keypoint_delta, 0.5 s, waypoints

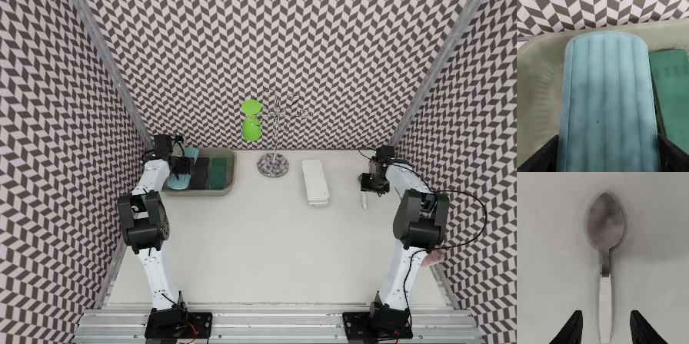R 453 839 596, 7 95 31, 98 -1 -19, 43. L -316 776 675, 5 77 63, 100 1 -9, 80. Camera 897, 0 77 63, 100 0 0

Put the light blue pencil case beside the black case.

R500500500505500499496500501 L470505532451499507533503491
